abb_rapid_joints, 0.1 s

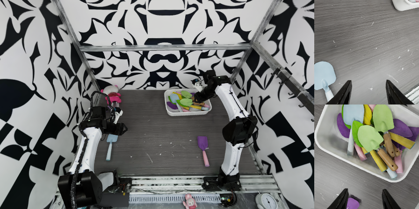R joints 10 118 125 -77 -4 -19, 458 -220 215, 32 13 -94, 47 -88 4, 53. L joints 8 68 59 -58 27 17, 269 265 177, 39 -41 -83, -32 -90 29, 55. Camera -118 63 895, 62 -1 -78, -1 -100 0
T_ROB_R: MoveAbsJ [9.5,118.0,124.8,-76.7,-4.3,-18.9], vmax, fine, tool0;
T_ROB_R: g_MoveTo 52.8;
T_ROB_L: MoveAbsJ [7.8,68.0,58.6,-57.6,27.4,17.5], vmax, fine, tool0;
T_ROB_L: g_MoveTo 55.0;

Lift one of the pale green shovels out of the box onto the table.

T_ROB_R: MoveAbsJ [8.2,124.4,134.0,-72.7,-7.2,-2.3], vmax, fine, tool0;
T_ROB_R: g_MoveTo 53.2;
T_ROB_L: g_MoveTo 55.4;
